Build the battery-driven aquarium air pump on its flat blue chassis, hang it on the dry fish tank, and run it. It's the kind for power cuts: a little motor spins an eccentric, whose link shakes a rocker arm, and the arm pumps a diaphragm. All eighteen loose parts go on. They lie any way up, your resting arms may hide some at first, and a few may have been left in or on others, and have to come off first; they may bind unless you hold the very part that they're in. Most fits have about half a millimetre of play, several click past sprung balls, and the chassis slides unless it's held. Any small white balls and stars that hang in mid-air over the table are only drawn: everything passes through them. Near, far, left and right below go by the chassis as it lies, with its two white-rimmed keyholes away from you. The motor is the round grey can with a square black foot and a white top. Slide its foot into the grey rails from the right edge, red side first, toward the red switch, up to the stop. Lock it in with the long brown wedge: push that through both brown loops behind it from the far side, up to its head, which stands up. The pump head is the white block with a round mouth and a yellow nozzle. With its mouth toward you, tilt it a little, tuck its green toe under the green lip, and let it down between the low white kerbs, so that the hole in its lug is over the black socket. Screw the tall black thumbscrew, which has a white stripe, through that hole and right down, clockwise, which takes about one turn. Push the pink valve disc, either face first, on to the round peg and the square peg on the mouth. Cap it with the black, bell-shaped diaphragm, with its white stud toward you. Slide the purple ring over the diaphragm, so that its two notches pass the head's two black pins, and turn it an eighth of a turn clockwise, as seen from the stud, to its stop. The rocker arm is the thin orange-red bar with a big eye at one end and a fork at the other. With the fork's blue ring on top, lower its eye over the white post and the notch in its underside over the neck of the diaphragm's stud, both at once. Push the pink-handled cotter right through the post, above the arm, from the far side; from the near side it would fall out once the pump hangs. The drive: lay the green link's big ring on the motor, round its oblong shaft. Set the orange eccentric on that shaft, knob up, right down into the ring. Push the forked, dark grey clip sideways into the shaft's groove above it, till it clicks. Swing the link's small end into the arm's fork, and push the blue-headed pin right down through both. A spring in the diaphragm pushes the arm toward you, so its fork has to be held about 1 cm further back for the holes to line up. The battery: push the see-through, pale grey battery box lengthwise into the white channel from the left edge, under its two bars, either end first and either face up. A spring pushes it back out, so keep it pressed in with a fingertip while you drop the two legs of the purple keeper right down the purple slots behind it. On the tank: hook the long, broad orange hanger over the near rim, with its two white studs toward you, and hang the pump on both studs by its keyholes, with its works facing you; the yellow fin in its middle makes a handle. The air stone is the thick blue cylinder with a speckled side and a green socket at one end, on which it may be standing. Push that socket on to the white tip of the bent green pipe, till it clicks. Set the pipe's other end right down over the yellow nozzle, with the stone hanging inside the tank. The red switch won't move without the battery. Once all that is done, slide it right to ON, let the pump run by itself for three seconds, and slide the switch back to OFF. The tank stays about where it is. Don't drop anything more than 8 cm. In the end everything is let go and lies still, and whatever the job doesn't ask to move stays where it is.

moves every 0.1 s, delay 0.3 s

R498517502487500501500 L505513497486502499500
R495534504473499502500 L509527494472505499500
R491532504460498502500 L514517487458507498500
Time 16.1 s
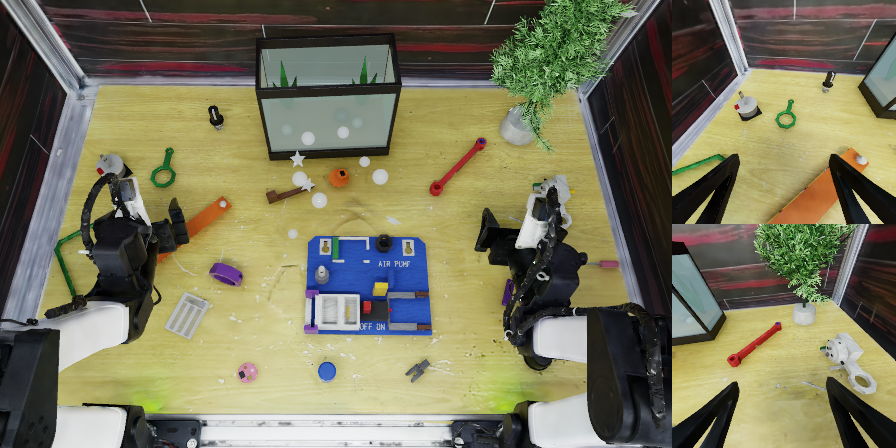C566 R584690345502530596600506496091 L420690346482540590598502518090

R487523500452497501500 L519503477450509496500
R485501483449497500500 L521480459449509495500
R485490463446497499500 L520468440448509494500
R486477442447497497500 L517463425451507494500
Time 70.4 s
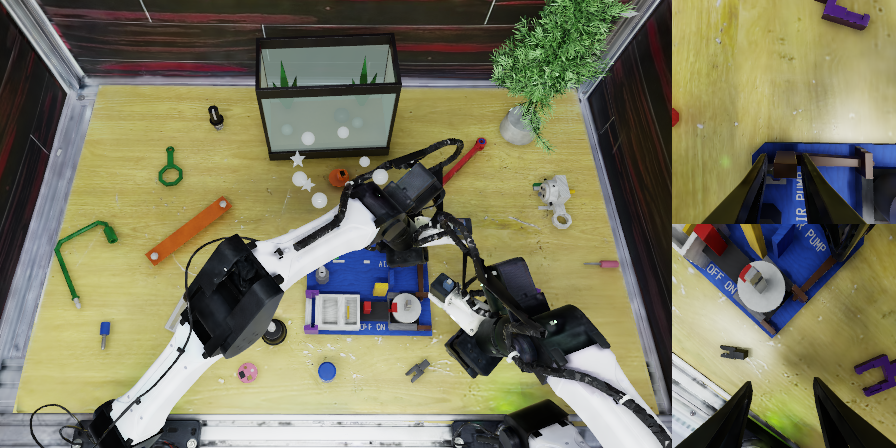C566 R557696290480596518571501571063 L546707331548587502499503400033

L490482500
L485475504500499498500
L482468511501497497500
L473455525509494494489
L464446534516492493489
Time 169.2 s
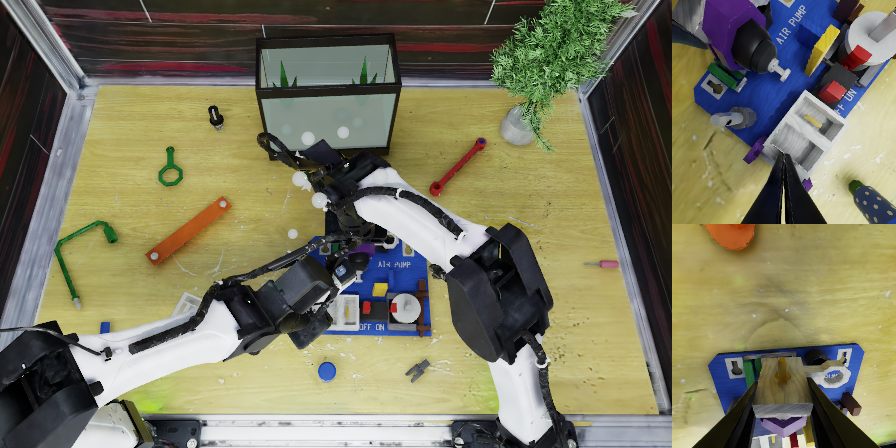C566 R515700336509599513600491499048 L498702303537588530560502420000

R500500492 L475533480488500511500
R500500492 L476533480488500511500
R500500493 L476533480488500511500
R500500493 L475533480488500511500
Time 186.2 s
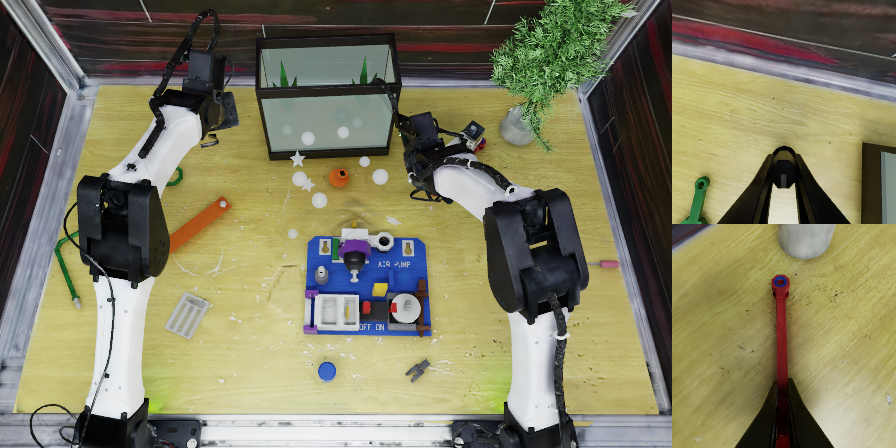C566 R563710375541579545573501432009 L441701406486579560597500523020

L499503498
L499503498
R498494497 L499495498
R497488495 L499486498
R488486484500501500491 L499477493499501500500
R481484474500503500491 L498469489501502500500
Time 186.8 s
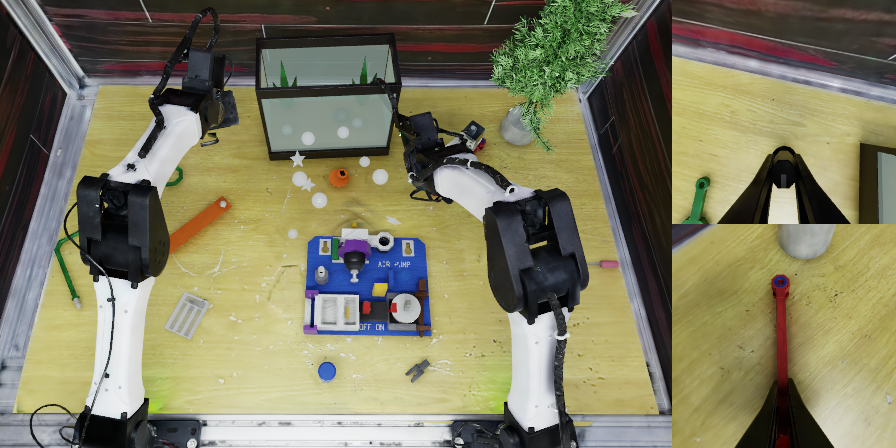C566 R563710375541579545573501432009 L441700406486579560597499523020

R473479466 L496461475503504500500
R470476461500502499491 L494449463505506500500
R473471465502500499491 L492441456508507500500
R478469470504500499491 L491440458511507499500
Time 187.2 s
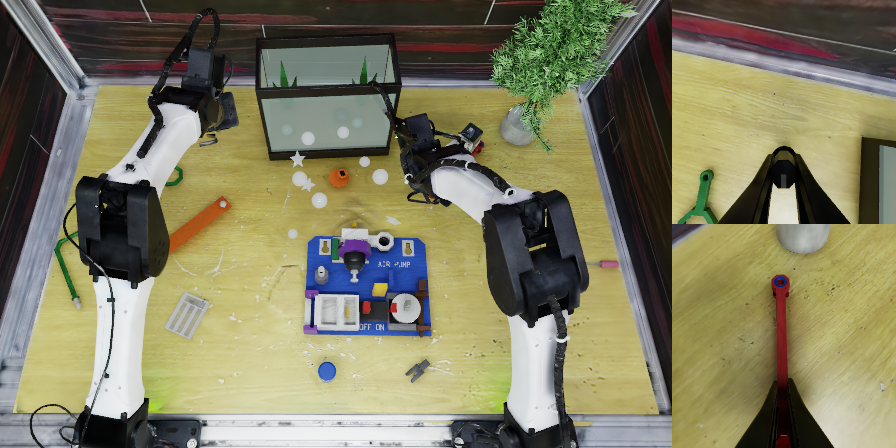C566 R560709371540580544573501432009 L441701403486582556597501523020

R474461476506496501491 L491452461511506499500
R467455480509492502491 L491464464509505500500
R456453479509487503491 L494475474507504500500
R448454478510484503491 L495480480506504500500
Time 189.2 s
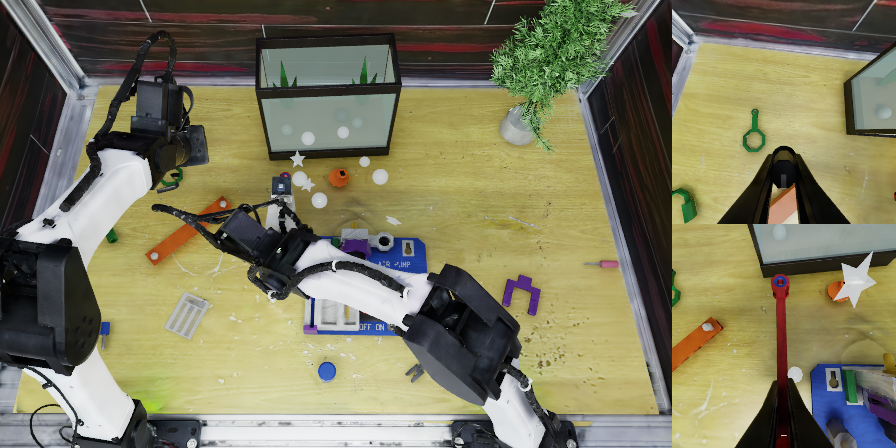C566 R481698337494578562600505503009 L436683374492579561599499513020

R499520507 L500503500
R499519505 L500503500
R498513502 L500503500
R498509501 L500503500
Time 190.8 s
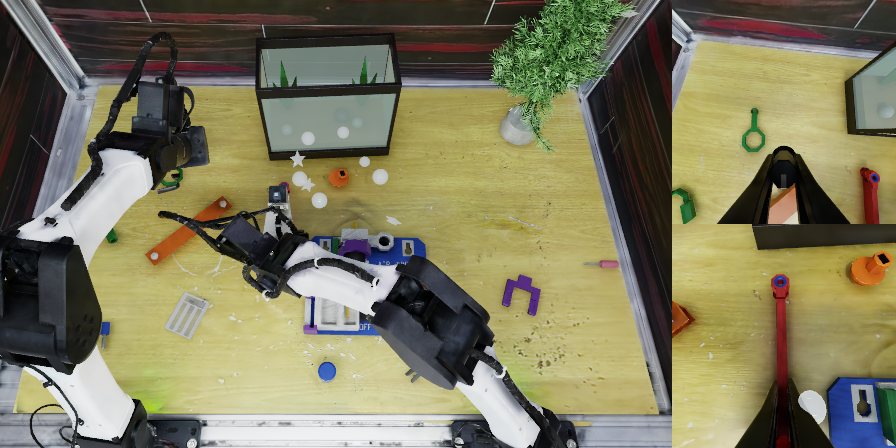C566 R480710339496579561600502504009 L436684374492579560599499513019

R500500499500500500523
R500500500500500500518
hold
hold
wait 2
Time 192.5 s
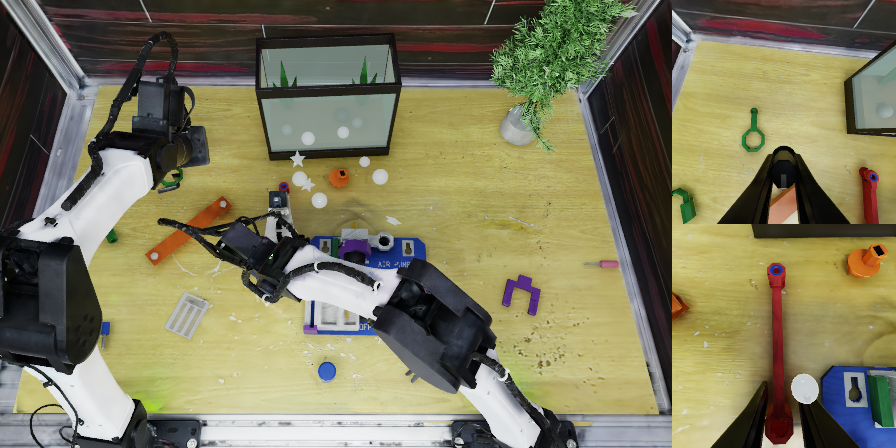C566 R481709335498581559600499505031 L437683374493579561599499512019

R538450453508521509500 L573463485509521498500
R544462449508523507500 L572470484508520498500
R550476450510524504500 L571476479506520498500
R554483452511524502500 L571478476506521498500
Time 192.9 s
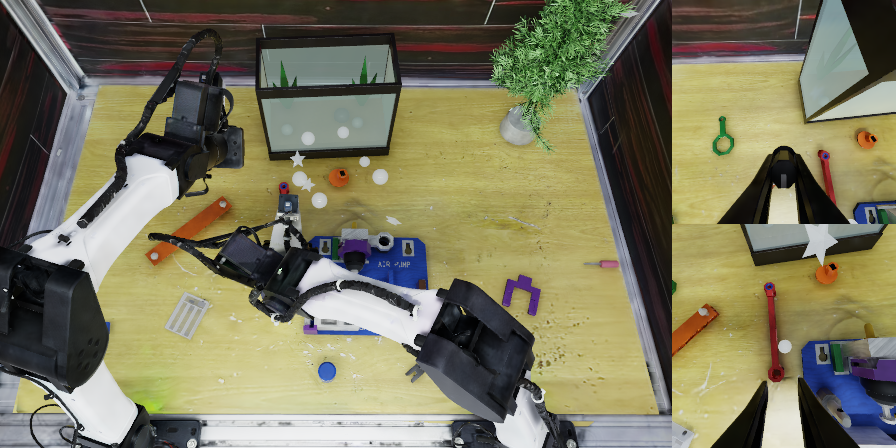C566 R485694326496578563600507497031 L459675371507575566600498493019

R556491456514522499500 L570481474506521498500
R556494460517521498500 L569486471505521499500
R548500468517516495500 L568492469504520499500
R541505475517511492500 L568496468503520499500
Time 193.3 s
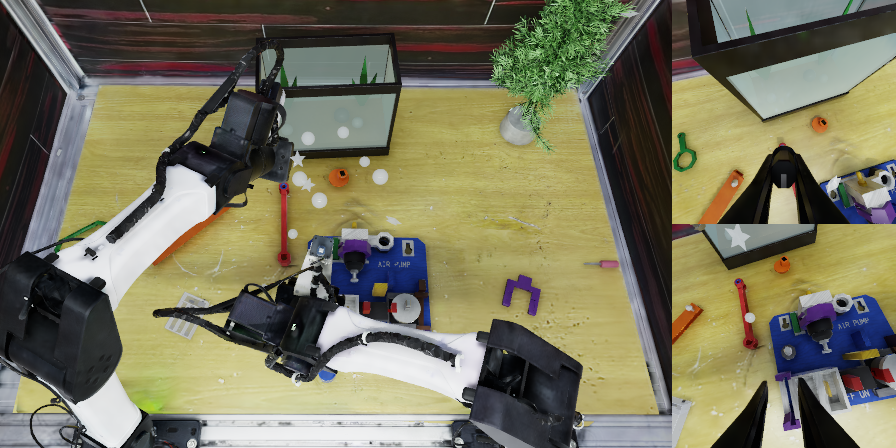C566 R496690310505575566598510482031 L479672366519574565596498474019

R528507486513507491500 L566506466501520500500
R519512493510505489500 L564515465500520501500
R513507499507503491500 L559523463498519502500
R510498501506502494500 L556526463498518503500
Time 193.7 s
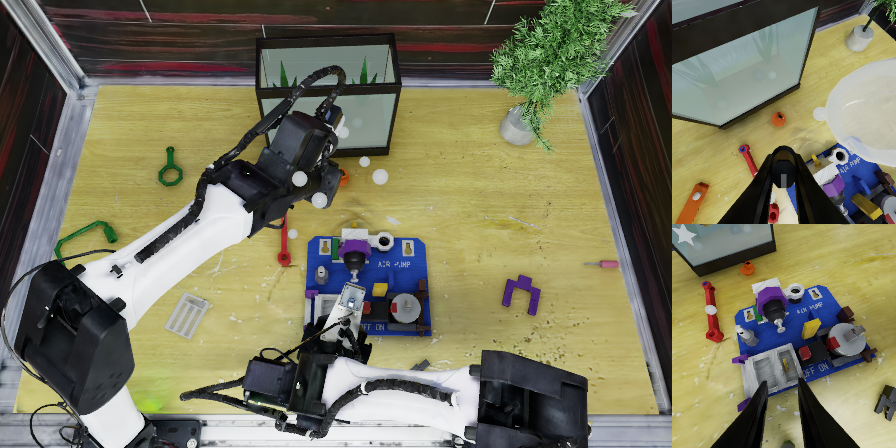C566 R509694296519566573595507470031 L503671353535573559587498451019

R507490502506501497500 L546529470497514503500
R506489501505500497500 L536531476497511503500
R506489501505500497500 L521529487498507502500
R506490501504500497500 L511525495500504501500
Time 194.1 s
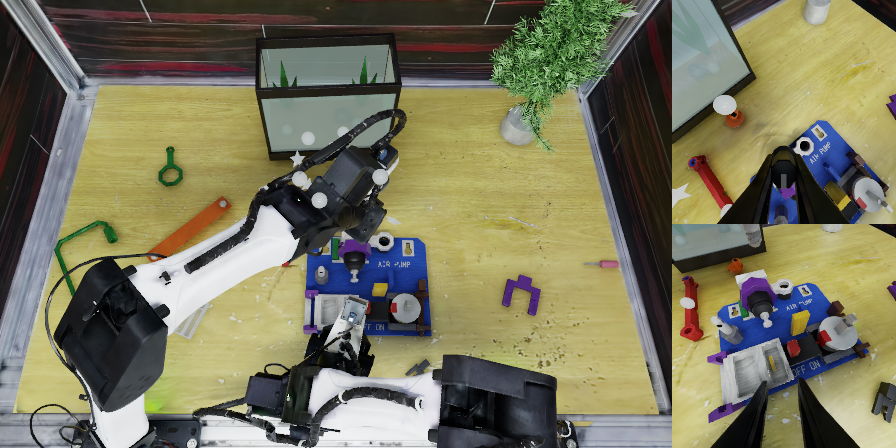C566 R512699295525562574594502467031 L521680341542577548576499435019

R505491501503500497500 L506512500
R503493501 L505506500
R501495500 L503505499
R499496500 L501506498
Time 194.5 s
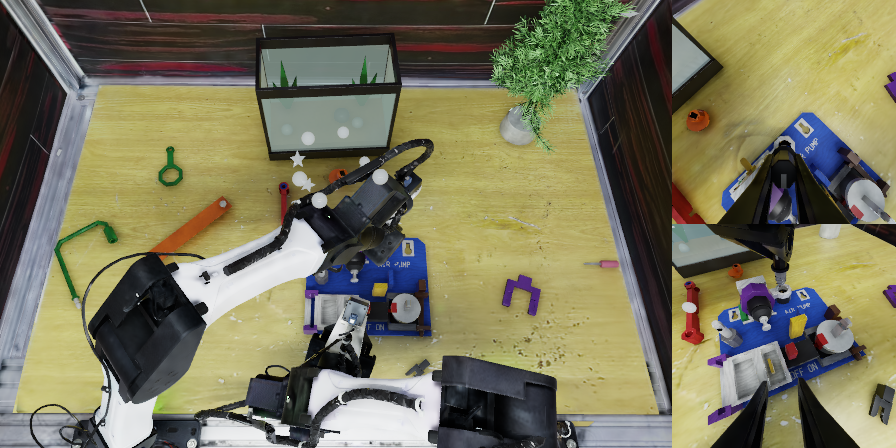C566 R513698295526560576594502466031 L528689336542580542571500429019

R498497500 L501507497
R497498500 L500507497
R497498500 L500506497
R497498500 L500503499
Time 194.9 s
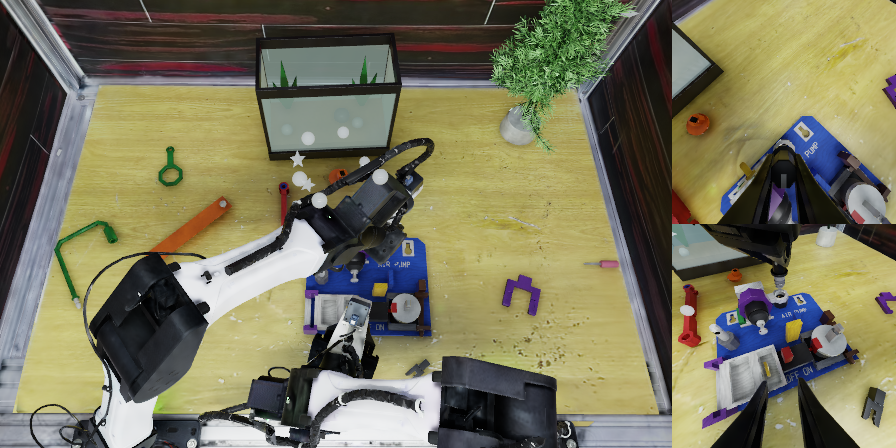C566 R514697295528558577594499466031 L529689337544579543570500429019

R498499500
hold
hold
hold
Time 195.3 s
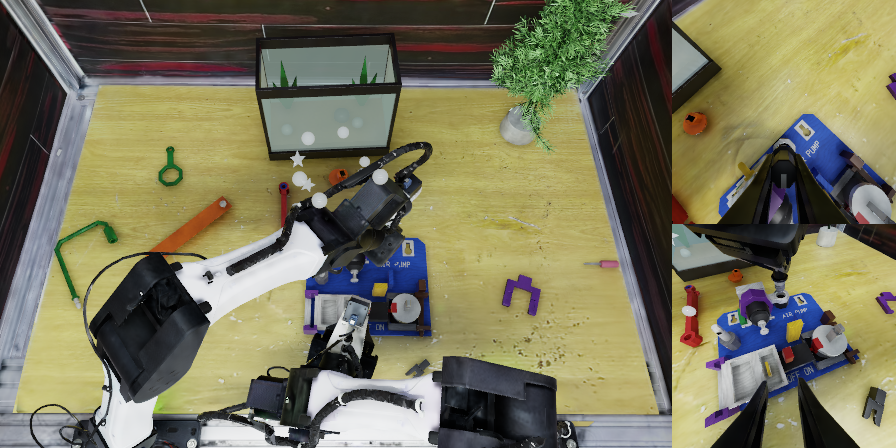C566 R513697295527558577594500466031 L528691336543579543570500429019

hold
hold
hold
hold
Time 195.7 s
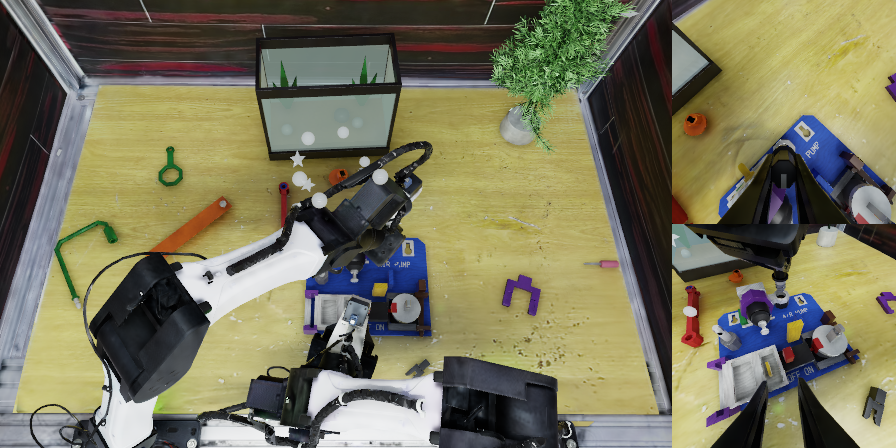C566 R513696295527558577594500466031 L529690336544579543570500429019

L500505499
L500508499
L500512500
L501512500
L502507501
L502506501
L501509500500499500500
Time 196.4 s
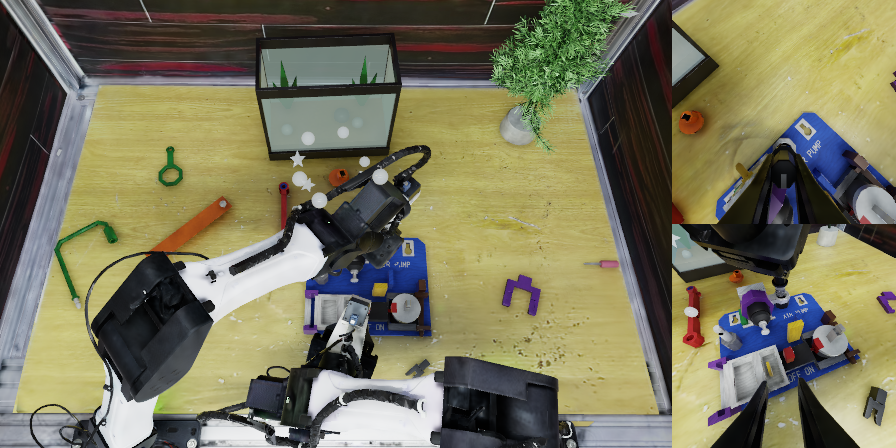C566 R513696295527558577594501466031 L528693336543580542570500429020

L501510500
L501510499
L501510500
L500507500
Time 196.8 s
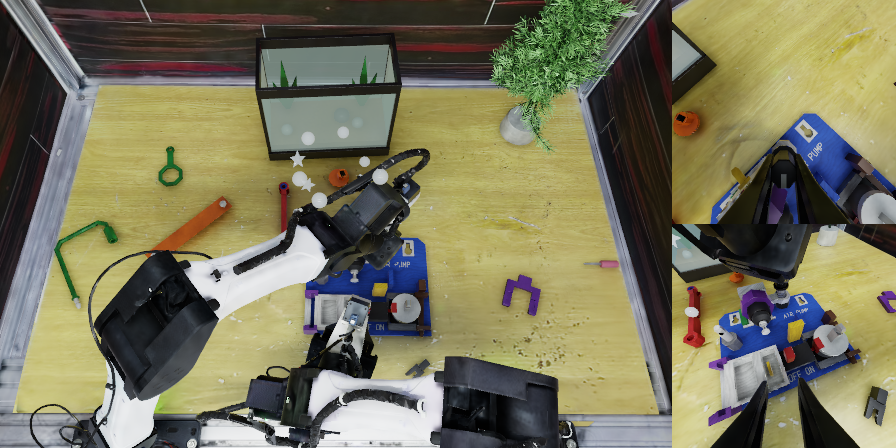C566 R513696295527558577594501466031 L529694336544579543570500429020

L500505500
L500503499
L500503499
L500503499
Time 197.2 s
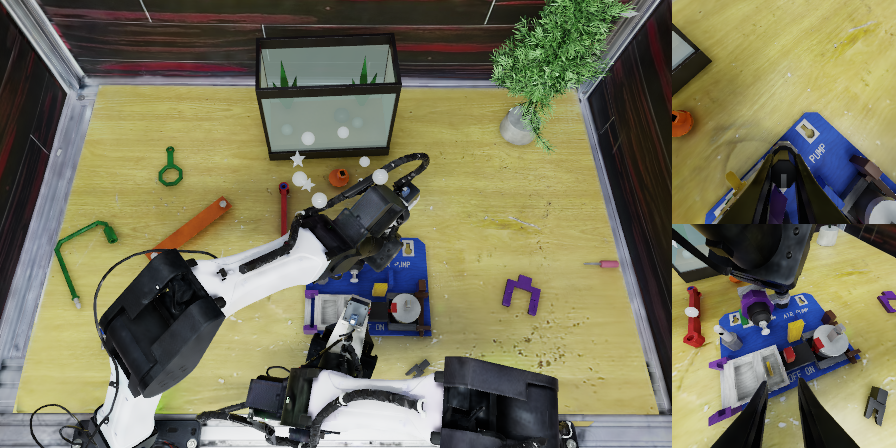C566 R513696295527558577594501466031 L529697336544579543570500429020

L500502499
L500503499
L499502499
L499502499
L499502499
L499502499
L499502499
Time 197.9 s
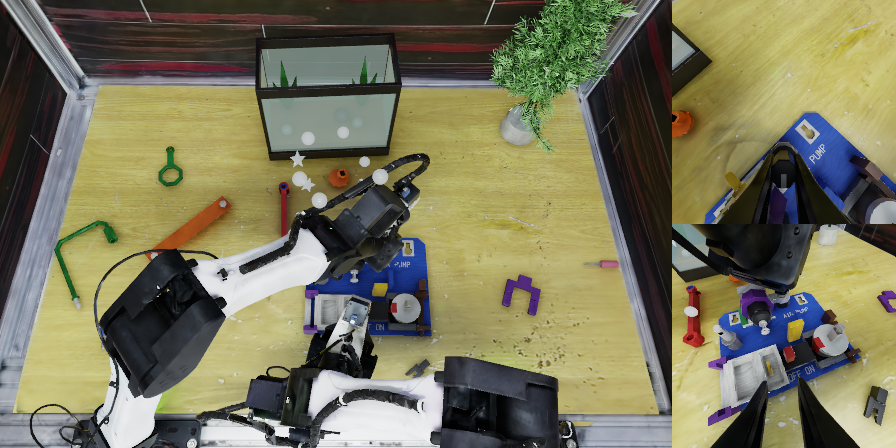C566 R513697295527558577594501466031 L529697336544579543570500429020

R501494501501500502500 L499502499499499500520
R501487501501500504500 L499502500500500500520
R502482502500500506500 L500501500500500500513
R504480502500499506500 L498501501
R507482502499499504500 L498501501
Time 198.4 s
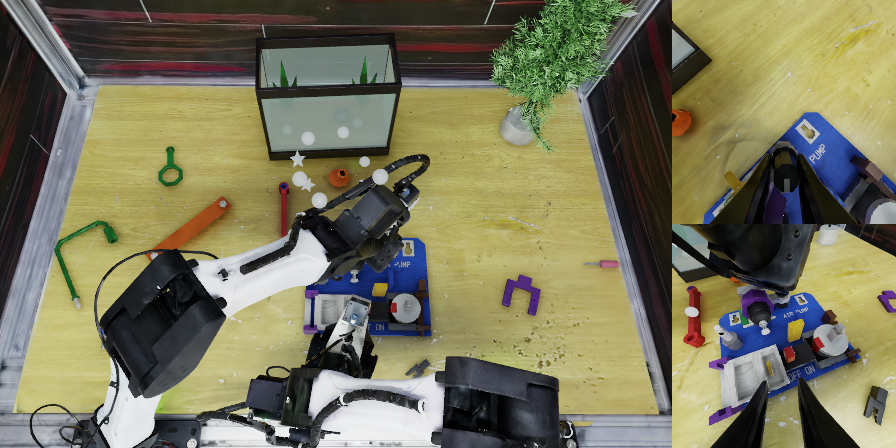C566 R513696295526558577594502466031 L529698336544579543570500429032

R509484501499498502500 L498500501
R510486502498498501500 L493494496
R512487503498498500500 L489486491499500502500
R512487504497498500500 L486479488
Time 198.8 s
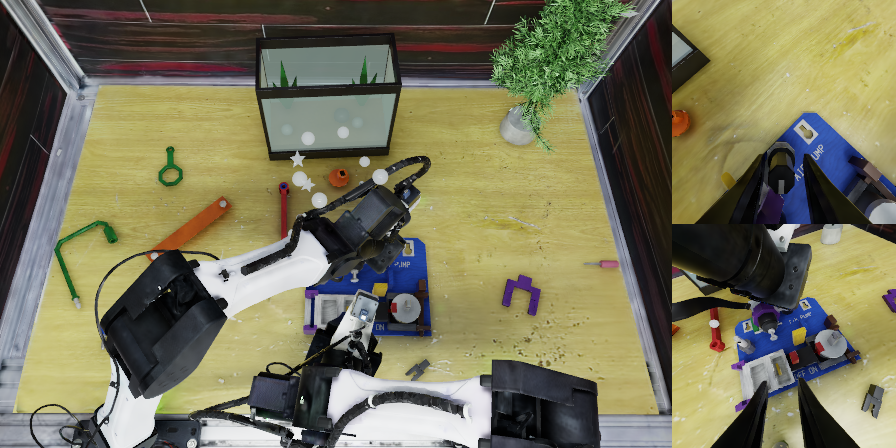C566 R512688295519560578594512467031 L529698336544579543570500429038

R513487504497497499500 L484472487500500501500
R514488504497497498500 L481474495
R514488503497496497500 L480476505502498500500
R515489504496495496500 L481480511504499501500
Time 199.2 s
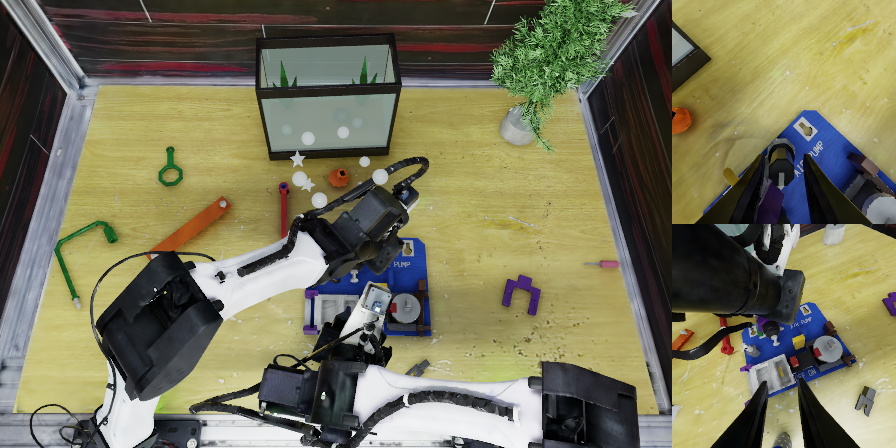C566 R514681296514562577593517469031 L528697335543579543570500429038

R516490504496495495500 L479481514505501501500
R517491504496495495500 L474483511507504503489
R516491503496494494500 L472483507509507504489
R516492503495493493500 L476484501510510505488
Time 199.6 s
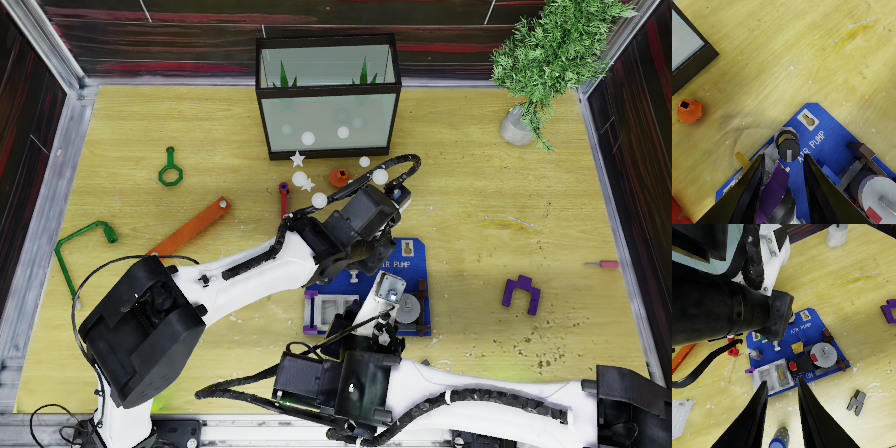C566 R516676297511564576594520471031 L524695334543580542571500429038

R517492504495492493500 L480484498510511505494
R518493504495491492500 L483486496509512505491
R518493503494489491500 L482488494509512505494
R525489503492481486500 L483491491508512506493
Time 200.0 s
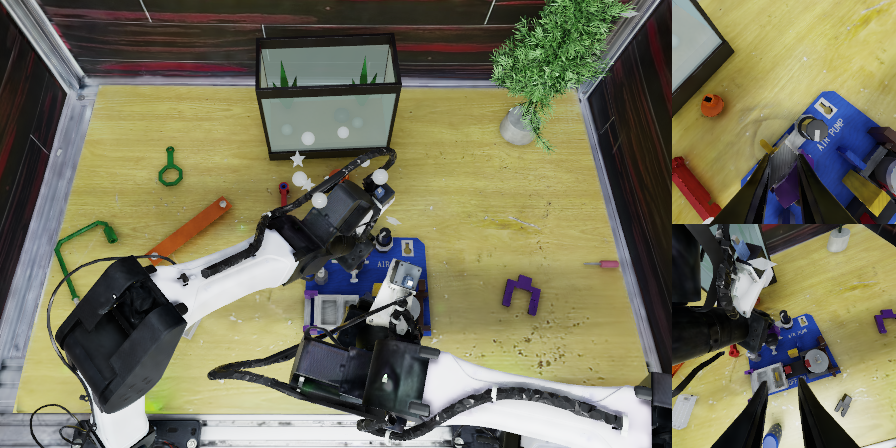C566 R521670298507566575595518475031 L516694335541580545567507426024

R532485504490473481500 L484493488507513506495
R539481504490464475500 L487495486507513507494
R541481504490456470500 L488496485507514507500
R535487503491452467500 L489496482508516507495
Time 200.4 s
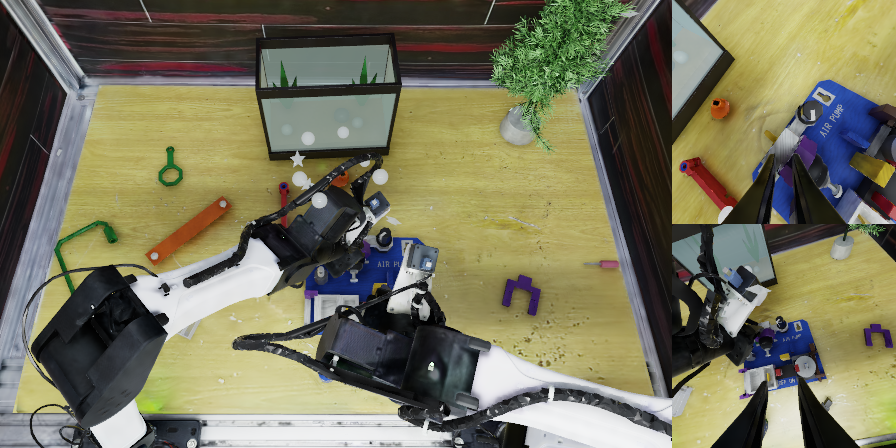C566 R528664300503570572598512484031 L513693333543578546558516420015

R528491502492451467500 L490496478509518508500
R518494503492450468500 L492496470511523508493
R512494505493450470500 L498491464515529507500
R507497508493450472500 L505487456517533505500
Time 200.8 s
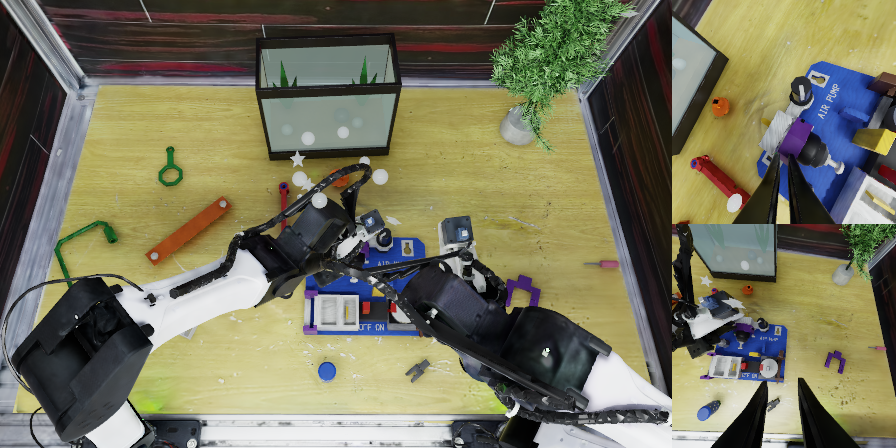C566 R543657302499575567599492511031 L509694330543578546548523415007

R504500510492450473505 L505492449515535505500
R501505514490450475505 L509492453512530503500
R499510519488450477500 L516487461510525499500
R499519524485451480500 L520484479509517495500
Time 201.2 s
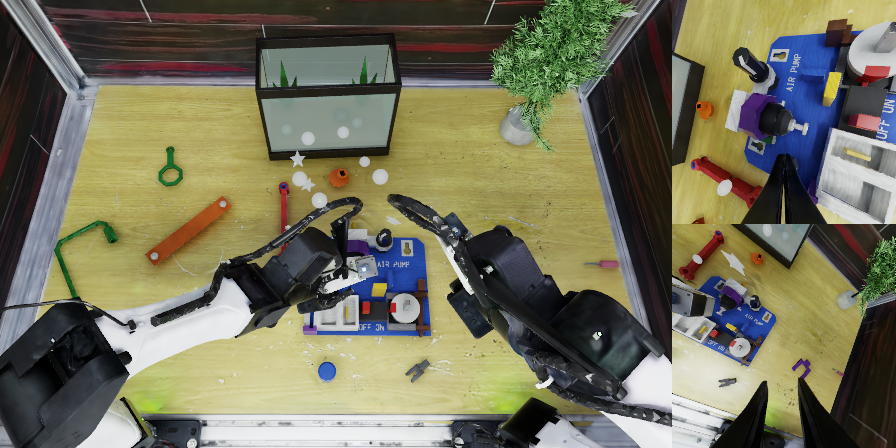C566 R553655304497582557577466554032 L505699316545580541519536409000

R498525528483452483500 L520487490508511492500
R498537532478458488500 L513496498505506493500
R498547535475463492500 L509505499503504495500
R497552531475473496500 L503511496500503499500
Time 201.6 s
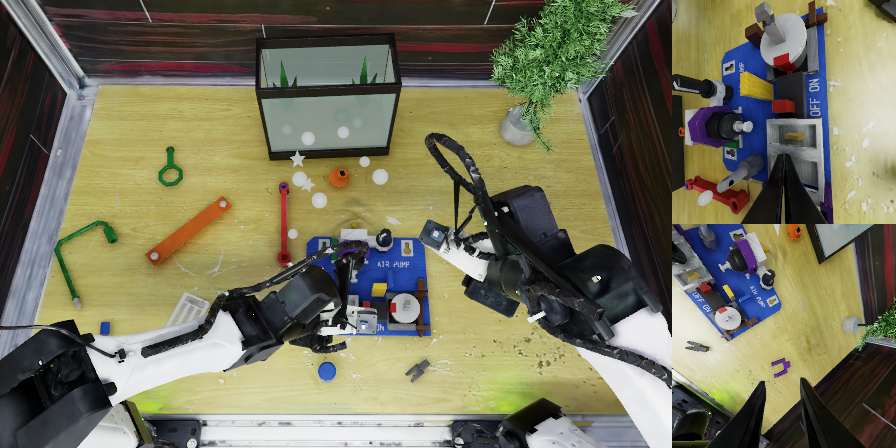C566 R557659310497591542539463584036 L506702303549580535496542409000

R496552524477481498500 L496517492497503503500
R494541516483488500500 L489523486494503507500
R493531512488492502500 L482528482492503511500
R494518508493496503500 L477533479490503513500
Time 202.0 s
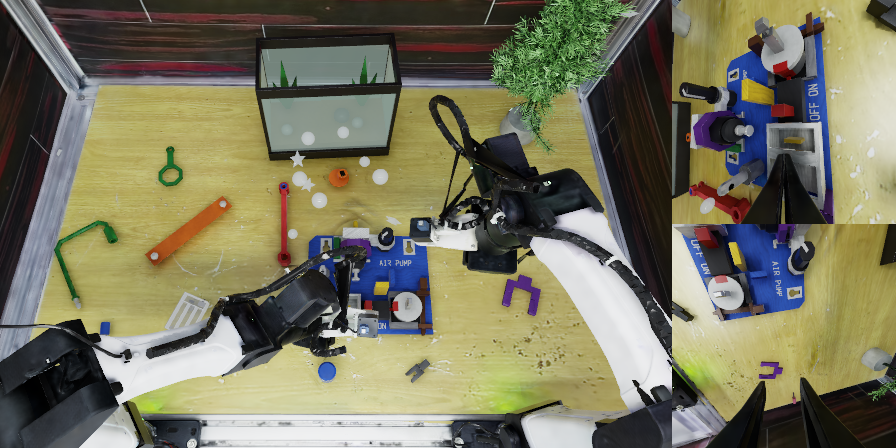C566 R559674320500599514509486599036 L508702304553576537497546411000

R495509506497497503500 L473538476488503516500
R495505505499498503500 L469542474487503517500
R495504505499499503500 L467544472486503518500
R495504505499499503500 L467544472487503518500
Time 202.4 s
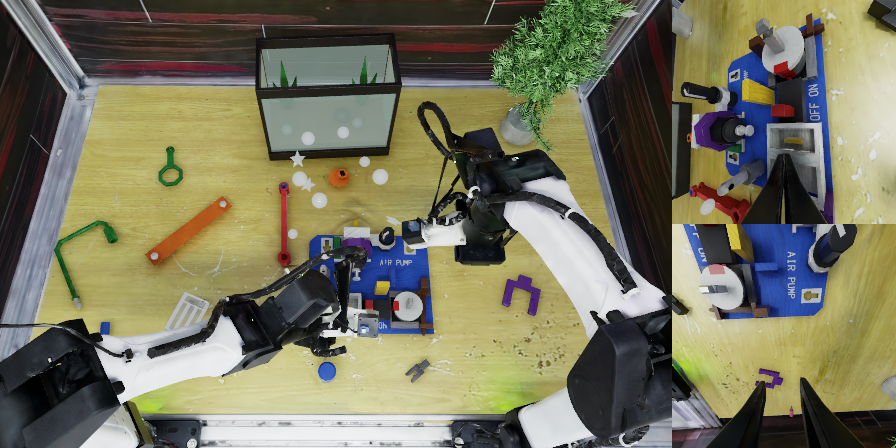C566 R559683323502600501501499600036 L508702304553576537497546411000

R495504505499499503500 L467544472487503518500
R496504504499499503500 L467544472487503518500
R498504502 L467544472486503518500
R499502501 L467544472486503519500
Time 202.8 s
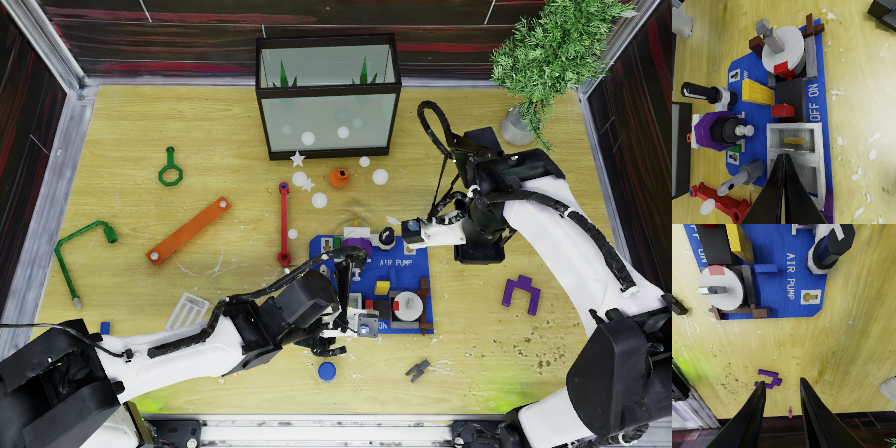C566 R558683323501600501501499600036 L508702304553576537497546411000

L467544472486503519500
L467544472486503519500
L467544472486503519500
L467544472486503519500
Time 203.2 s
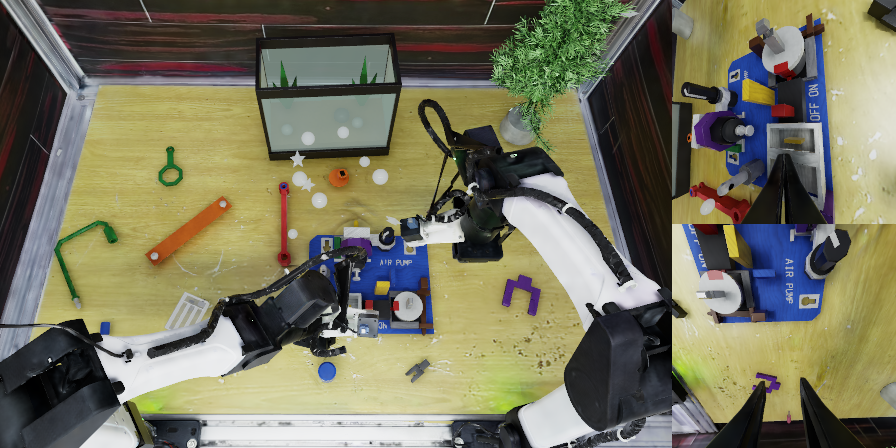C566 R558684324499600500500500600036 L508702304553576537497546411000

R491501505499498499500 L467544472486503519500
R481501510499495499500 L467544472487503519500
R465503518499491499500 L467544472487503519500
R453505519499487499500 L467544472486503519500
R449507517499487498500 L467544472486503519500
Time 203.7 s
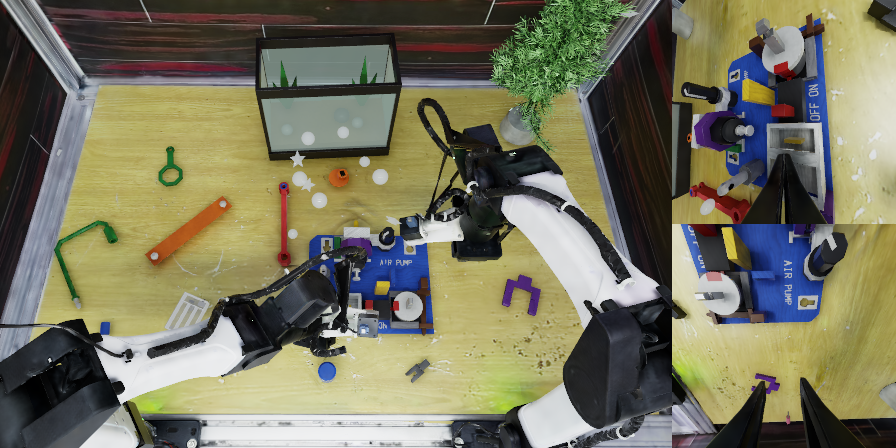C566 R557684325499600501499499600036 L508702304553576537497546411000

R452508513498488498500 L467544472487503519500
R461508506498491498500 L467544472487503519500
R469507503498493498500 L467544472487503519500
R476506499498494498500 L467544472487503519500
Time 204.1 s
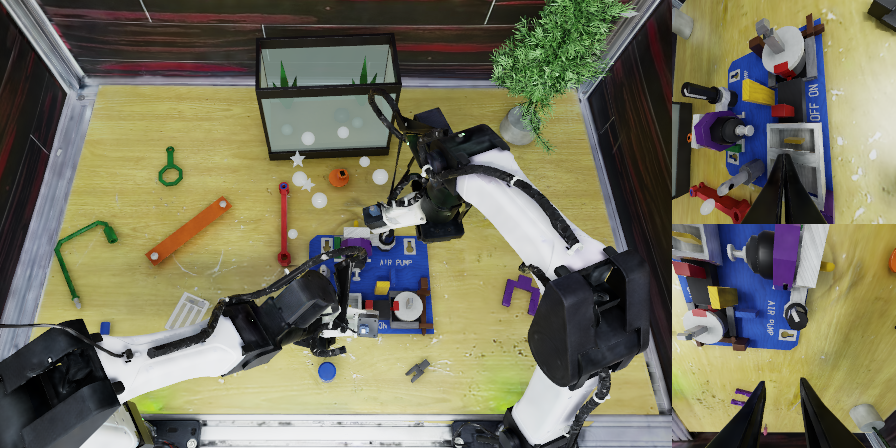C566 R541686334498600501486498599036 L508702304553576537497546411000

R479505499499495498500 L467544472487503519500
R487504497499497498500 L467544472487503519500
R495503495498499498500 L467544472486503519500
R500501496498500498500 L467544472486503519500
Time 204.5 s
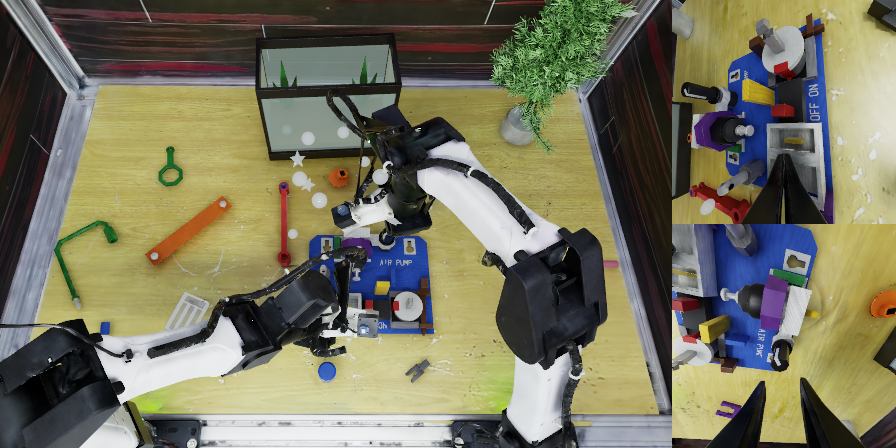C566 R530689337498600501477498597036 L508702304553576537497546411000

R501501496 L467544472487503519500
R501501496 L467544472487503519500
R501502495 L467544472486503519500
R501502496 L467544472486503519500
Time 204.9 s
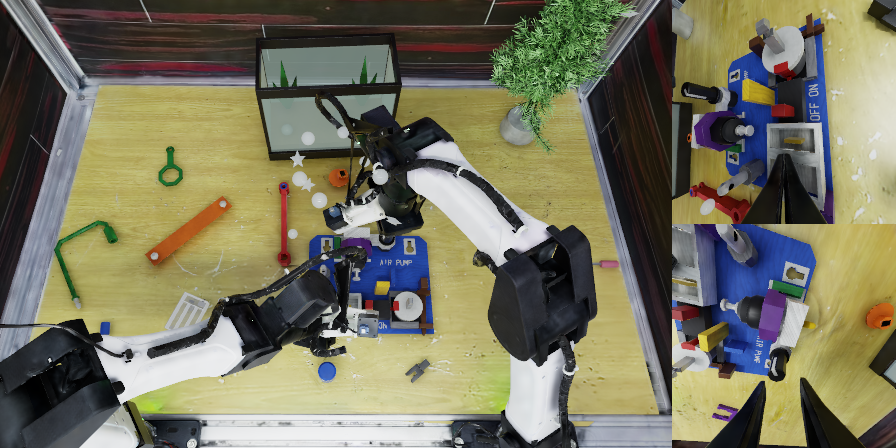C566 R527689337498600501475498597036 L508702304553576537497546411000

R501501497 L467544472487503519500
L467544472487503519500
L467544472487503519500
L467544472486503519500
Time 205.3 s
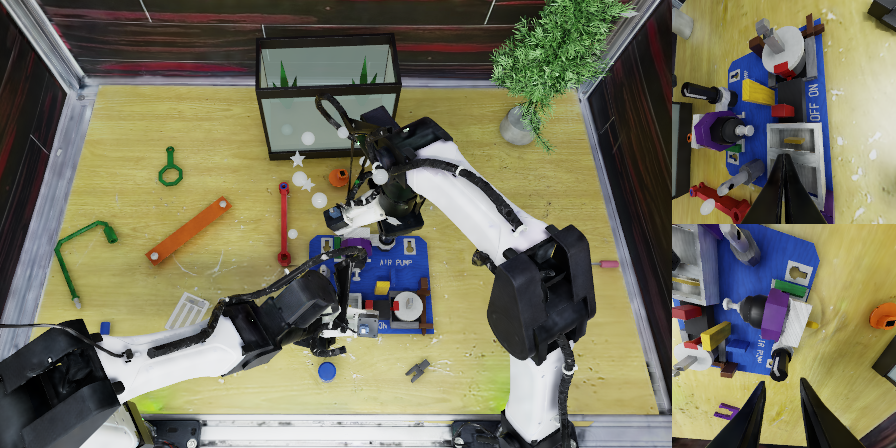C566 R528689336499600500474500597036 L508702304553576537497546411000

L467544472486503519500
L467544472487503519500
L467544472487503519500
R501502501500507500500 L467544472486503519500
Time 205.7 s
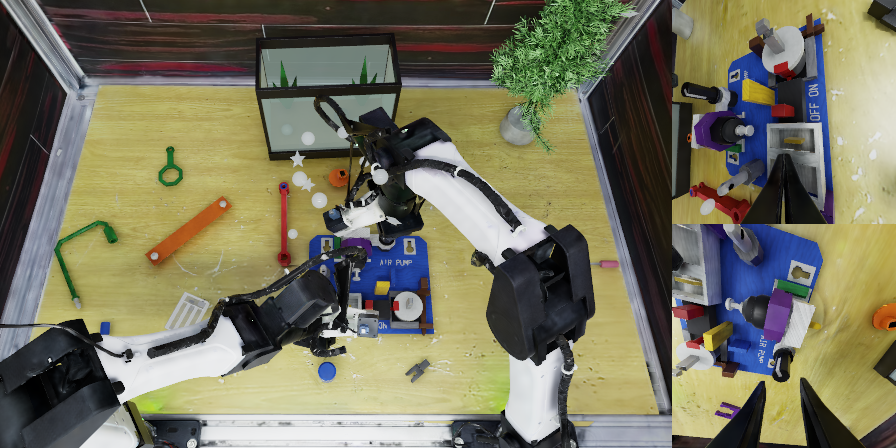C566 R528689336499600499474501597036 L508702304553576537497546411000

R501504501500514500500 L467544472486503519500
R502506500500521500500 L467544472487503519500
R502509500500526500500 L467544472487503519500
R502510500500525500500 L467544472486503519500
R503510499499522500500 L467544472486503519500
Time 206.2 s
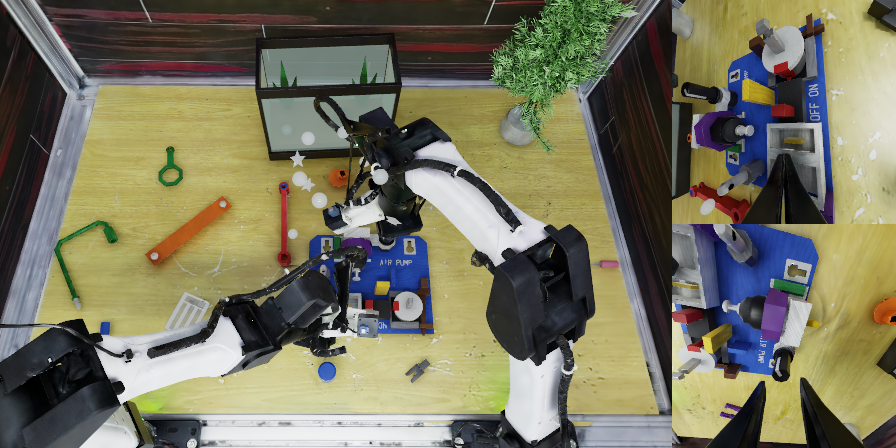C566 R528689336500600499479501598036 L508702304553576537497546411000

R502514500500515500500 L467544472487503519500
R502519500500509500500 L467544472487503519500
R502523500500505500500 L467544472487503519500
R501523501 L467544472487503519500
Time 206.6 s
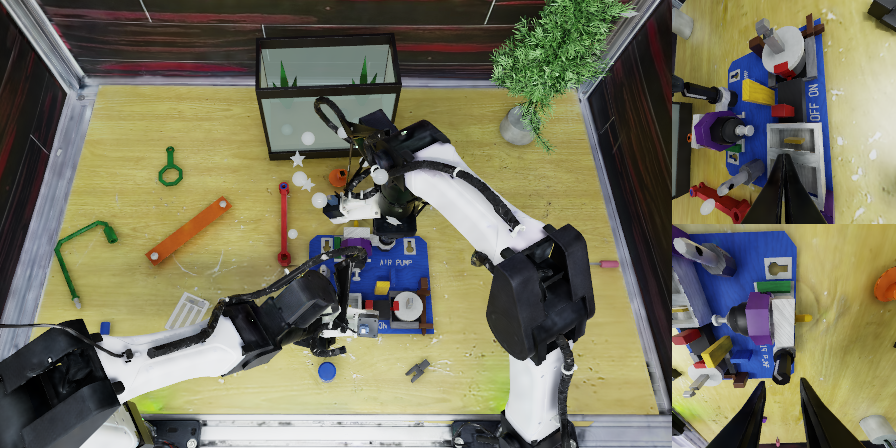C566 R528691336500600499501501600036 L508702304553576537497546411000

R500518502 L467544472486503519500
R500512502 L467544472486503519500
R500507503501501501490 L467544472487503519500
R501505503500500501490 L467544472487503519500
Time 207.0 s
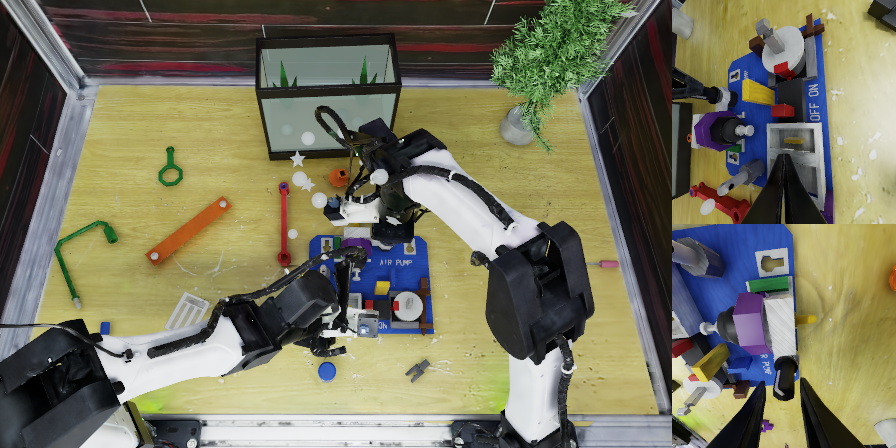C566 R528695335500600499508501600036 L508702304553576537497546411000

R502504503500500500485 L467544472487503519500
R502504503500501500490 L467544472486503519500
R502503503500501500495 L467544472486503519500
R502503503 L467544472487503519500
